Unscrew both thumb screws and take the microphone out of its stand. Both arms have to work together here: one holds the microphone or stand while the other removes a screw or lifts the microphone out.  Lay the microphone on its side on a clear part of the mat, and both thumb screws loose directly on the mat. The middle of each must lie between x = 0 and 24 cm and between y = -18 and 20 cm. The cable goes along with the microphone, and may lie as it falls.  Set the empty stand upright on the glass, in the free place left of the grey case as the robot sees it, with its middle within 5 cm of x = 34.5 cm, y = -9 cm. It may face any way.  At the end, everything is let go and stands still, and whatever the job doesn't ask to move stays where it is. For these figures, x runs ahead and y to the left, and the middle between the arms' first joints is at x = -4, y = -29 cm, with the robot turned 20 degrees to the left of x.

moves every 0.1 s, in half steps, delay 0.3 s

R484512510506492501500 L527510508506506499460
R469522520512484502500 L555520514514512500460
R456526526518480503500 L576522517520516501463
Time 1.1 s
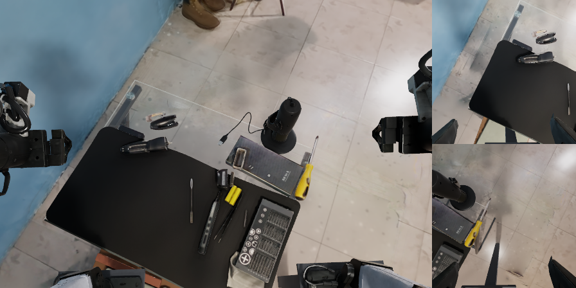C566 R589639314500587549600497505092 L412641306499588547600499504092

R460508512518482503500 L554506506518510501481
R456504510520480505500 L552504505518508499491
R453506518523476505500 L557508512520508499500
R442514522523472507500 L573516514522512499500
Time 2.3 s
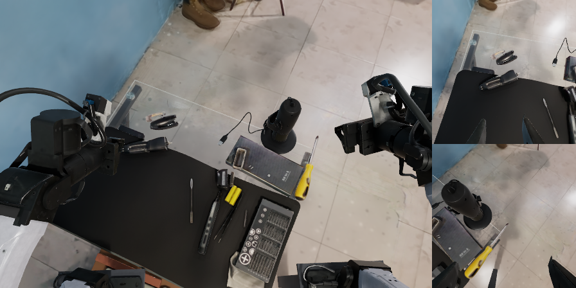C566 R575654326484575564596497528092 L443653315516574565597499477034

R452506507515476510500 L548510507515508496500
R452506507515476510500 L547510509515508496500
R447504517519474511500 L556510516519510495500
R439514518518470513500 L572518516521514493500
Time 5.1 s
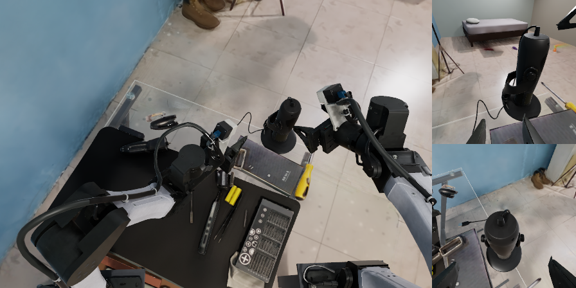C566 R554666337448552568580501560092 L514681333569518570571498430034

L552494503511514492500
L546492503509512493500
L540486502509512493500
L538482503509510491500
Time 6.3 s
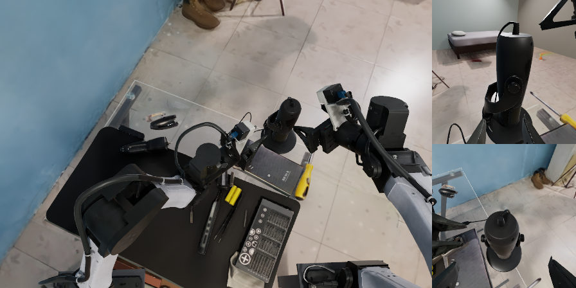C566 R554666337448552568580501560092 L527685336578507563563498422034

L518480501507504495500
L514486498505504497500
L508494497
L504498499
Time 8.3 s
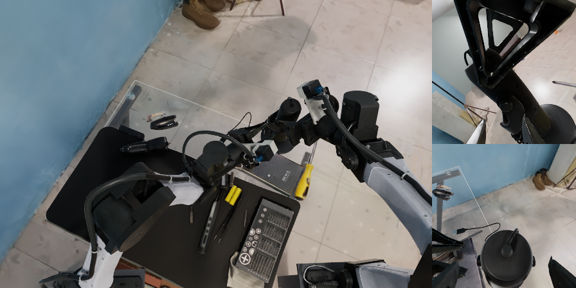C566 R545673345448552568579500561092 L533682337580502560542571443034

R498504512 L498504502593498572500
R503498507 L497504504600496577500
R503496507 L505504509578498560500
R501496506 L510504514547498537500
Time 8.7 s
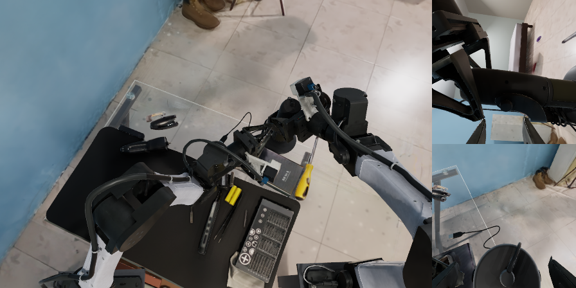C566 R543676348449553568580500560092 L533682337580502560502600494034

R501498504 L512504516521498519500
L508508511508498511500
L509508509503498507500
L510506512
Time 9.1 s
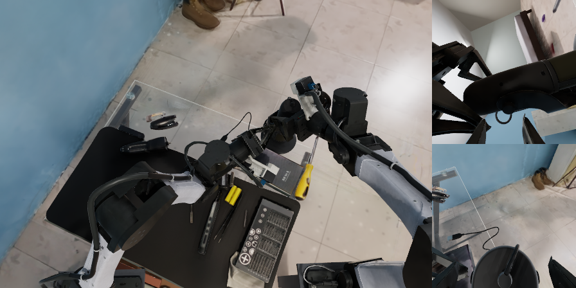C566 R543675349450552569581500559092 L535682338580500560477593530034

L512506512
L512504514
R498504498 L507504509
R498504498 L501502506
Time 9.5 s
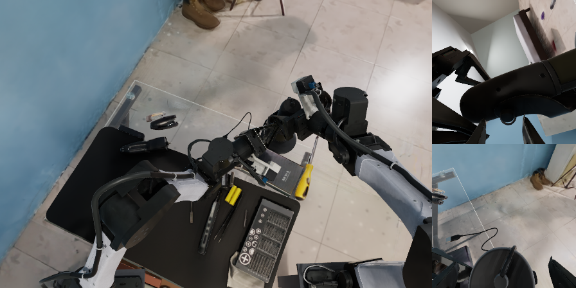C566 R543675349450552569581500558092 L537682340580501560474591533034

R498504498 L499500506
R498502498 L499500506
L499500504
L497500504
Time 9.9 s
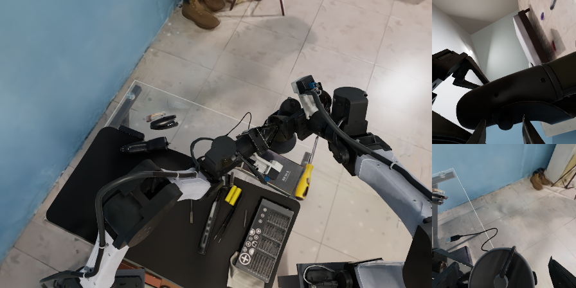C566 R543675349450552569581500558092 L538683341580501560474590534034

hold
hold
R500502498500498500460 L500498502498498500466
R500502498500500500460 L498498502498498500466
R502502498500500498460 L498498502498500498486
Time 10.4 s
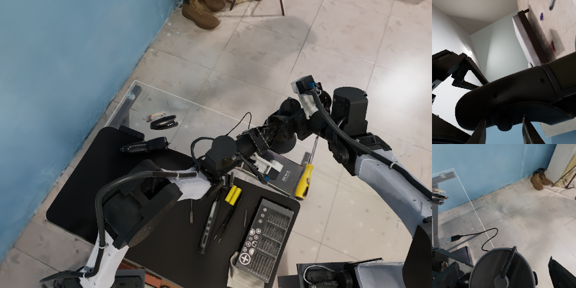C566 R543675349450552569581500559092 L538683341580502560473590533034

R500502498500500500460 L498498500498500498486
R500502498500500500460 L498500500498500498486
R500502498500500500460
L498500500462500472490
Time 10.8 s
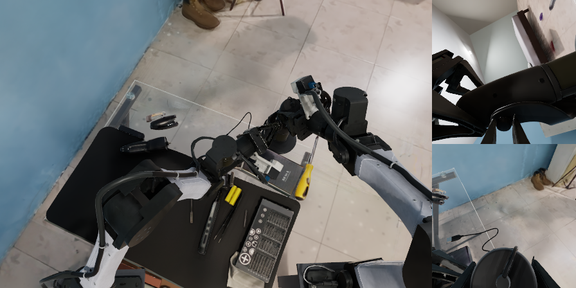C566 R543675349449552569581500559055 L538683341580502560473591533014

L498500500425500445490
L496500499394500420490
L496500499380502410490
L496500497372502405490
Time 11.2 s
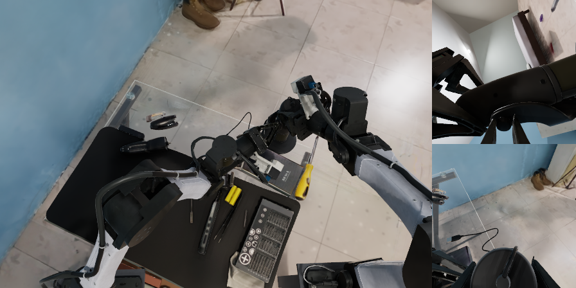C566 R543675349450552569581500559055 L538683341580502560478594526014

L496500497369502402490
L496502497367502400490
L494502497365502400490
L494502497365502402490
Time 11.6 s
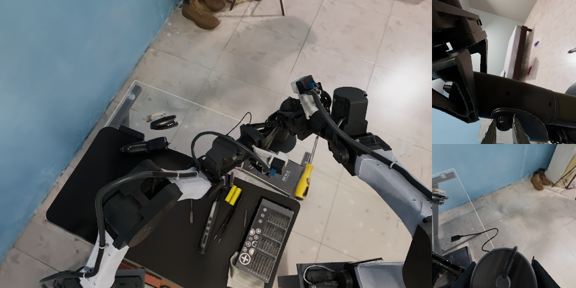C566 R543675349450552569581500559055 L538683341580502560519594472014

R499502496 L495502495365502402490
R499502496 L495502495363502400490
R497504495 L495502495365504400490
R497502495 L495502493365504400490
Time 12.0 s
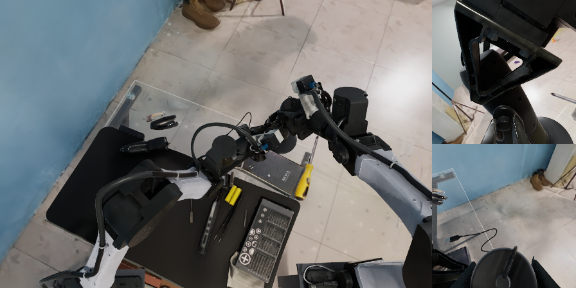C566 R544675350450552570581500558055 L538683341580502560554542427014

R497502495 L495502493365504402490
R498502498 L493502493365504402490
L493502493367504402490
L493502493367504402490
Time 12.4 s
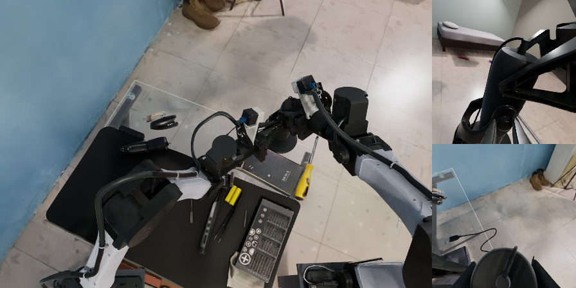C566 R544675350450552570581499558055 L538683341580502560556463426014

R500502500 L491500493367504402490
R500502500 L491500493367504400490
R500502500 L489500492367504402490
R504502503 L486500488403504430490
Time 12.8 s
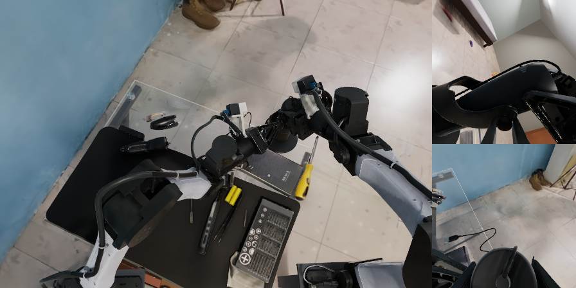C566 R544675350451552570581499558055 L538683341580502560524407471014

R507502507 L480500485439502457490
R511500510 L476500482471502480490
R516500514 L474500482485502492490
R516500516 L478500485494502497490
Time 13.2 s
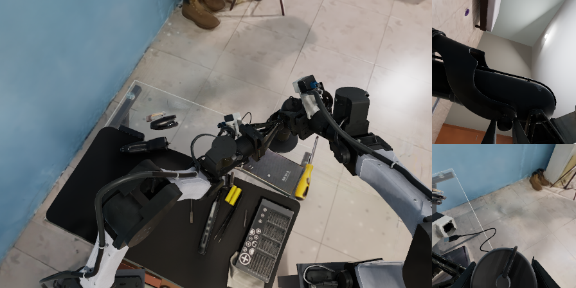C566 R544675350450552569581500559055 L538683341580501560482405527014

R520500519501506496490 L484498488
R521500521501508496490 L485498490
R523502522501508494490 L487498492
R523502522501508494490 L487498492
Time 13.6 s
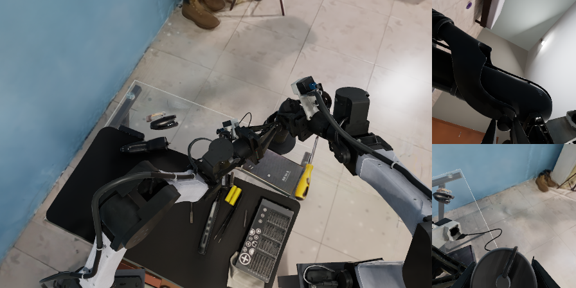C566 R543675348446551567578502562055 L536683339580501560475410535014

R523502522501508494490 L487498492
R525500522501510494490 L491498493
R521500519501510494490 L495500495
R518500515503508494490 L498496500
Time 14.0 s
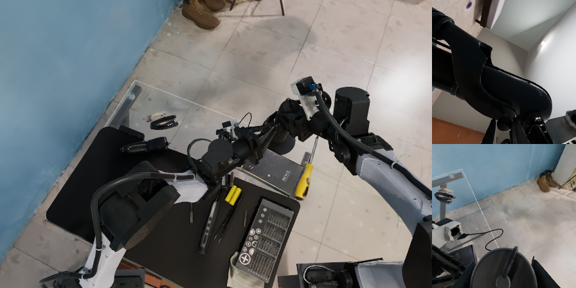C566 R542675348445551566578502563055 L536683339580501560474410536014

R515500510503508494490 L500490502
R513502508503506494490 L497490504
R509500505503506496490 L497490504
R507500505 L497490504
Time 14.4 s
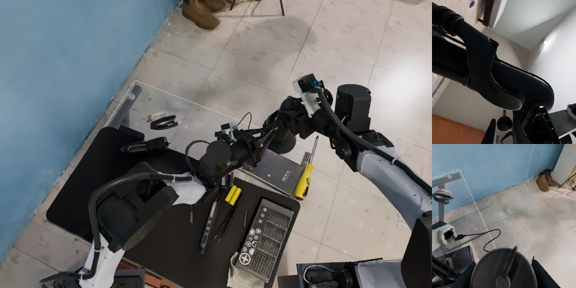C566 R544675350446551566578503562055 L535684337581503559476410537014

R506500503 L500490502
L500494502
hold
hold
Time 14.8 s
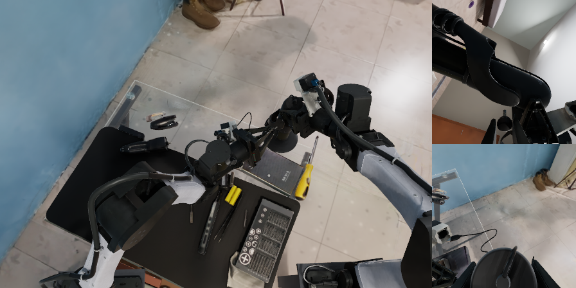C566 R545675351448552568580501560055 L535684337581502559476410536014

hold
hold
hold
R493502507 L478494483507500509490
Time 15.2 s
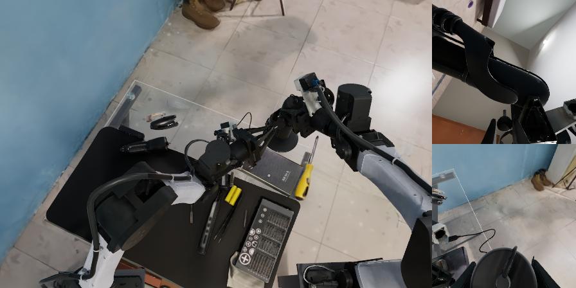C566 R545675351449552569580501560055 L535683337581502559476410536014

R488504516 L454490465513500520490
R485504522 L442488455517500525490
R476504529 L436490452520502529490
R468504528 L434500450521502533490
R464504525 L440508453520502533490
R450506523498500502490 L440510455523502538490
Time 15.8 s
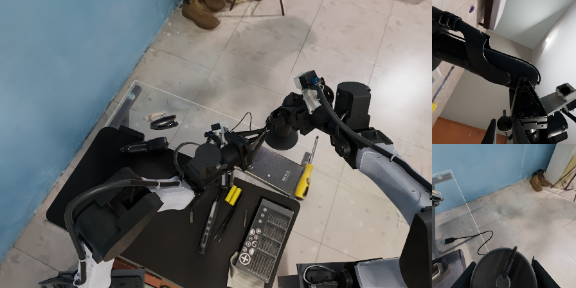C566 R545675353450551570581500559055 L528680332580505560483406530014

R436506523 L434516454524502542490
R443506514 L452518467520500533490
R436506511495498505490 L454520471521500535490
R426508512493500505490 L446530470520498541490
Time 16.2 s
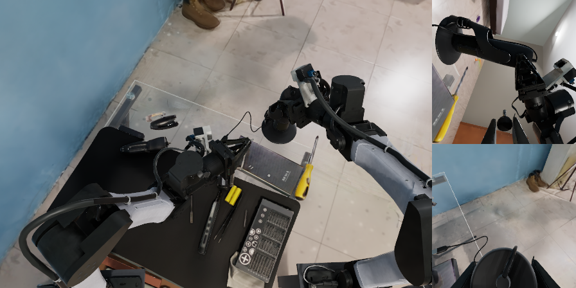C566 R544675359453551572583498556055 L517678325579512560499402521014

R411508516495500505490 L432534466523498550490
R405508513493500507490 L430526470525498550490
R406510509493502507490 L429530476527496552490
R406512509493502507490 L428534478527496554490
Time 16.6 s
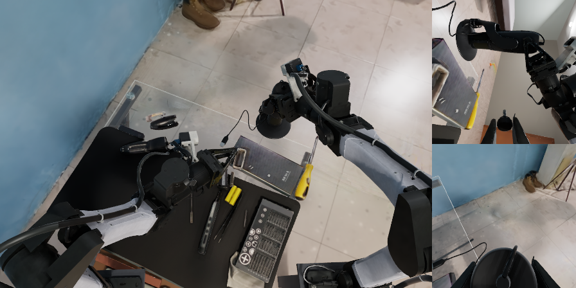C566 R538675363456551574585496553055 L508680319577521560518402511014

R404512506493502509490 L428540480524496556490
R402512504491502509490 L428538482522496556490
R399514498491504509490 L428540484522498558490
R398514493491504509490 L426540483520500557490
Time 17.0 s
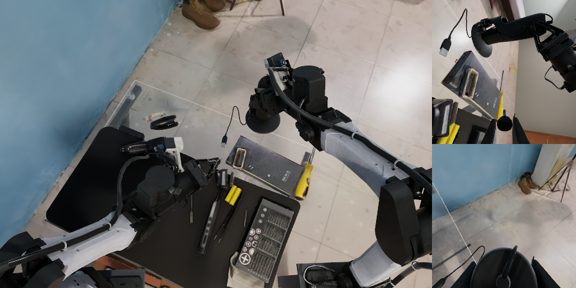C566 R529674367462551577588494548055 L497682313571532563541409499014

R395514487490506511490 L426544483518502559490
R394516481490508511490 L426544483516502559490
R395518473490510511490 L426544483514504559490
R394518465490512513490 L426546483512506560490
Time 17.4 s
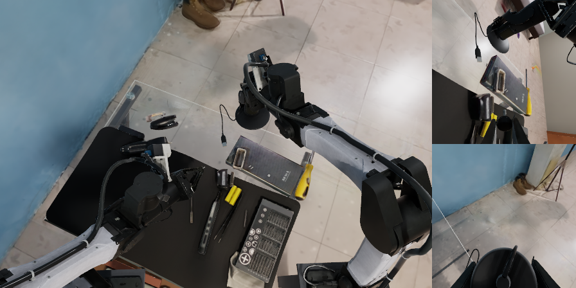C566 R520674371468550580591492541055 L486685309562544565564424491014

R399520455490514513490 L424546481510508560490
R404518450490518513490 L424548481508512560490
R413518447490522513490 L422550481506514559490
R419516446492524513490 L424552479504516559490
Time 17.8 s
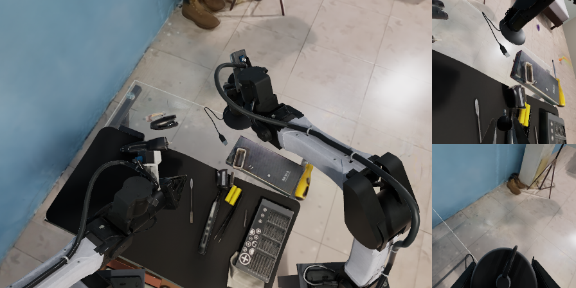C566 R510674370476549584594491532055 L476689305552554566580442485014

R427516443494524513490 L424554477500518559490
R433516444494524513490 L424556477498520558490
R444516456494514515490 L446544484498516544490
R447514458494512515490 L454546485497516538490
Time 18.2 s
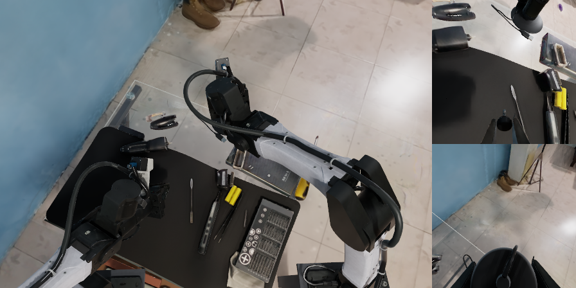C566 R501674364491550586598491515055 L462695301538566564592469477014

R447514458494510513490 L456548484495514534490
R443514458494508513490 L456554480492512531490
R443514460496504514490 L466546481492512525490
R445512464496502514490 L480544487493508519490
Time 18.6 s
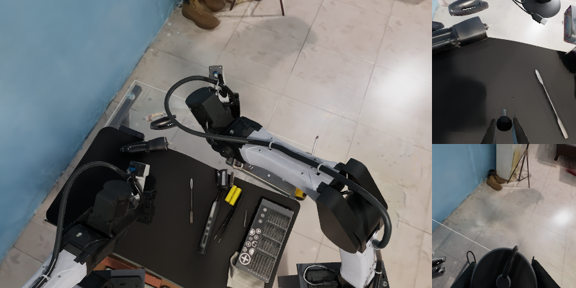C566 R499674359503550587600492501055 L454699299530573562594488470014

R447512464494502513490 L488544488492506513490
R446512466494500513490 L491546491493502509490
R446512466496498514490 L493544491493502507490
R448512468496498514490 L493544491491500507490
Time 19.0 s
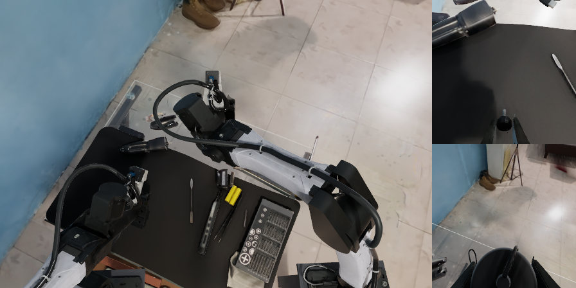C566 R498674356510549587599492493055 L449704298525576560594497465014

R448512466494498511490 L491542491491500505490
R448512468494498511490 L491542491491498505490
R448512470494494513490 L493538489491498505490
R449512473494492513490 L493532489491500505490
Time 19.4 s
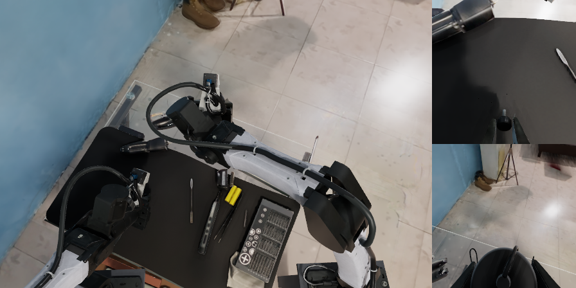C566 R497675354515548586599492487055 L449707298525576560593499464014

R453512475494490513490 L495526489491500505490
R453512477494488511490 L495524491493500505490
R453512477494488511490 L495524491493498505490
R453512477492488511490 L495524491493498505490
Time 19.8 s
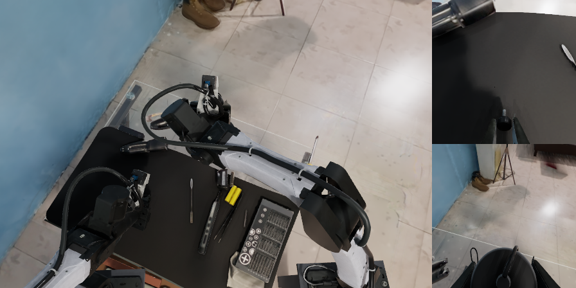C566 R496675353518548586598493484055 L449709297524576560593499464014

R456510480493488509490 L495520491493498503490
R468510485495490507490 L497510495
R483508493495494505490 L498504500
R494506499
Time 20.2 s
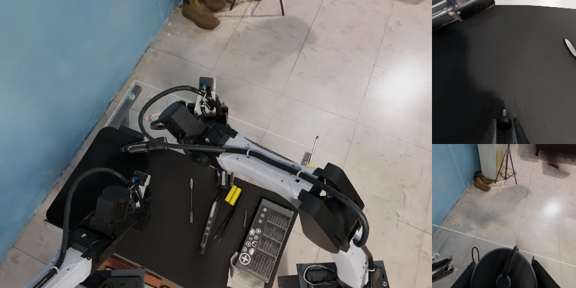C566 R493675352515549586599494486055 L448711297523578558593499464014

R498506500
R500506500
R500506500
R500506500
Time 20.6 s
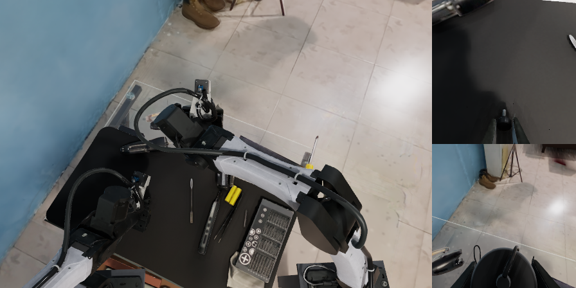C566 R491675350512550586599497488055 L448712296522579557593500464014

R500506500
R500506500
R500506500
R500504500
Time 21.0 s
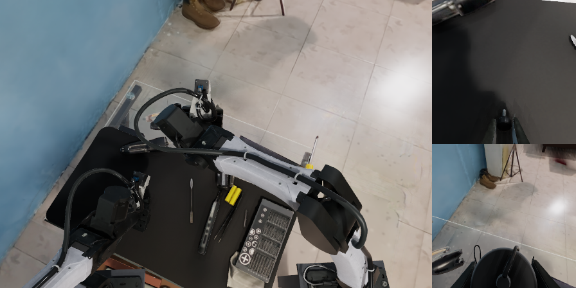C566 R490675350512550586599497488055 L448712296522579558594500465014

R500504500
R500504500
R500504500498500500532 L500500500500502500540
R500504500498500500532 L500500500500502500540
R502502502500500500524 L500500500500502500540
R513482506508506499500 L500500500500500500533
R517472507510508497500 L500500500500500500526
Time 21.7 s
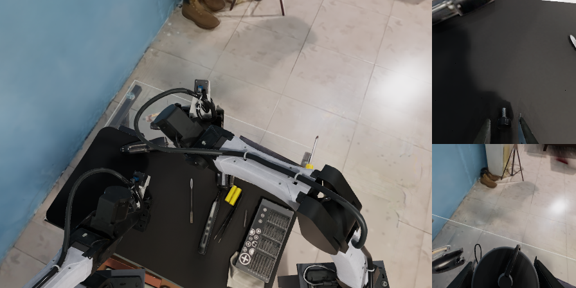C566 R489677350509553585600497491073 L448712296522579558594499465039

R517472507510508497500 L500500500500500500510
R517472507510508497500
R513476506508506499500
R510478503506504499500
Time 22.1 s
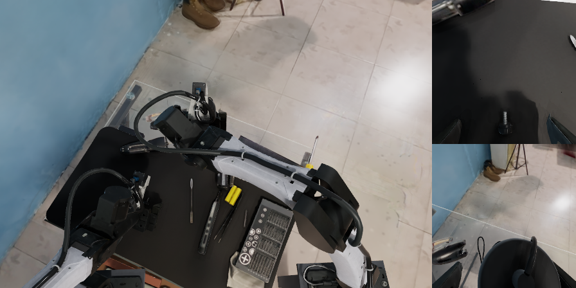C566 R488680350508555583600497493085 L448712296522579558594499465085

R504476472 L500488500
R498472443506498501500 L500476500
R492468416506496503500 L502464502
R489468434505496505500 L506458513507500497500
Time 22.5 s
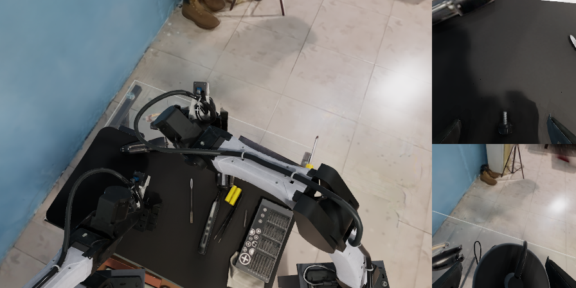C566 R490678350511552585599496490085 L448712296522579557594499465085

R503472438509486505500 L509442522509502495500
R522482432512474502500 L508434517508502497500
R533490438511462495500 L510420528513504494500
R530492448511452492500 L513412538519506493500
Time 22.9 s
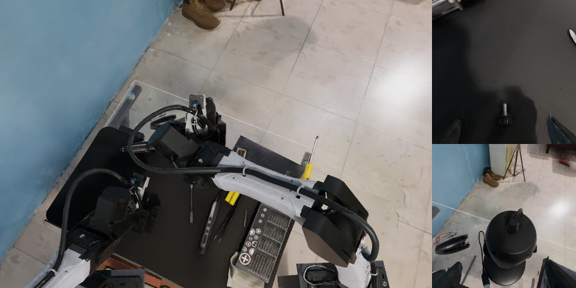C566 R488675340508549587600497493085 L447711294521581555594499465085

R527504466508448489500 L518412545522508491500
R526520473506444485500 L519414547523510491500
R525526483506442485500 L521416553526514490500
R524526487506438487500 L524416560528516488500
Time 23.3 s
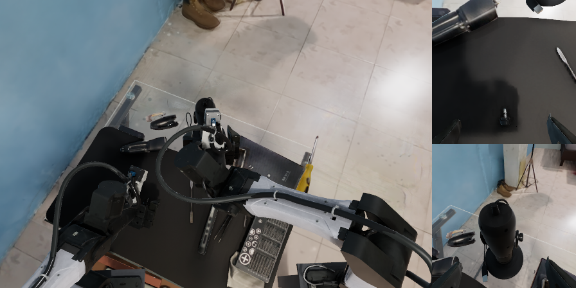C566 R494671332492539592600504507085 L448702298523578558593499464085

R516522490508436489500 L528420561528518486500
R508520489509434493500 L532426557528520486500
R497522490509432495500 L534432555526522488500
R493524489508430497500 L537436552524524487500
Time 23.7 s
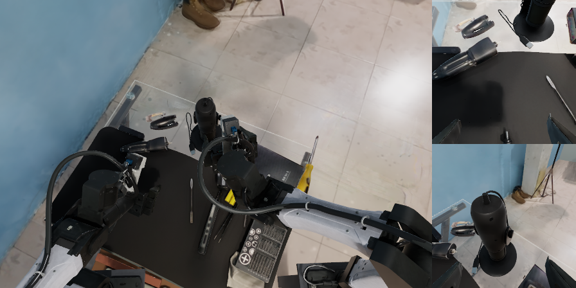C566 R502673331472533590596502529085 L451692306530569566592499460085

R489522490508430501500 L539438552524526487500
R485520490508428503500 L541440550524526485500
R481526491508428503500 L544444547522528485500
R479542491504426503500 L546450545520528487500
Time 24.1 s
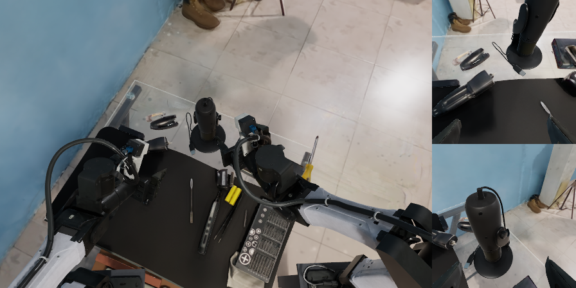C566 R507675334451526583586500550085 L455685315540557572588499452085

R477552491502426502500 L546452545520528487500
R477544495503426505500 L546452545520528485500
R474528500505428509500 L544454543518528484500
R475512506508428513500 L547454541518530484500
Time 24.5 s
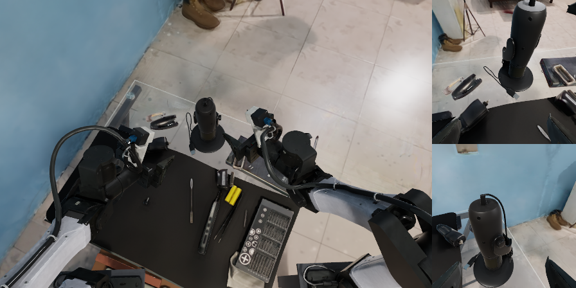C566 R510675338431518570571500571085 L462680323552546572581498442085

R477510505506432513500 L545456539516528484500
R480514499504438513500 L540460534516526486500
R483512493503444510500 L530464529512522488500
R486512488501458506500 L520470519509516491500
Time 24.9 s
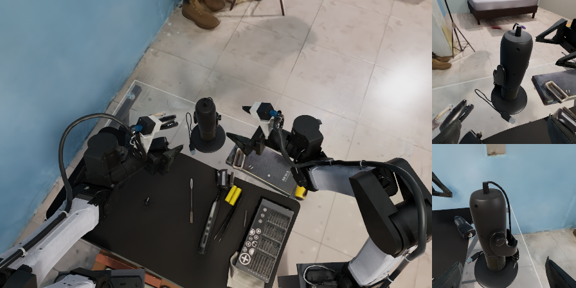C566 R509680343414512549550501587085 L468676330564535568573498432085

R492510489499464506500 L516468516507512491500
R493510493499468506500 L516468518507512491500
R496514499497470506500 L515468522507510491500
R498518500495472505500 L515472522507510491500
